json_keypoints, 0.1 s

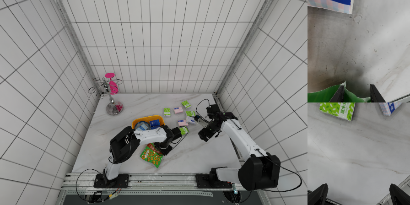R 248 -286 143, 16 -1 -99, 63 -77 11, 93. L 168 -2 37, -5 5 -100, -68 -73 0, 37. Camera -120 48 890, 65 1 -76, 0 -100 -1
{"right": {"points": [228.7, -285.5, 261.7, 212.6, -243.0, 137.1, 283.9, -329.3, 149.4]}, "left": {"points": [174.8, -7.8, 156.9, 148.8, -23.0, 37.3, 187.9, 19.0, 37.2]}}

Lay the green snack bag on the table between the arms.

{"right": {"points": [228.4, -285.5, 261.7, 212.5, -243.1, 137.1, 283.8, -329.2, 149.5]}, "left": {"points": [176.0, -8.2, 156.4, 144.4, -31.0, 36.9, 195.4, 23.6, 36.4]}}
